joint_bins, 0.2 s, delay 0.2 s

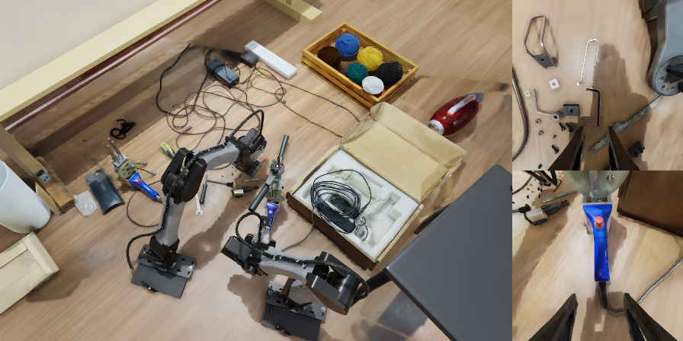R joints 77 66 27 -36 42 71, 153 -70 68, 70 3 -71, 2 -100 -3, 54. L joints -22 121 86 -40 -1 -3, 423 59 30, 26 -8 -96, -33 -94 -1, 29. Camera -264 -190 1260, 48 16 -86, 29 -96 -1

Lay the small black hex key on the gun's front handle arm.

128 128 128 128 128 128 150 128 129 125 133 128 130 79
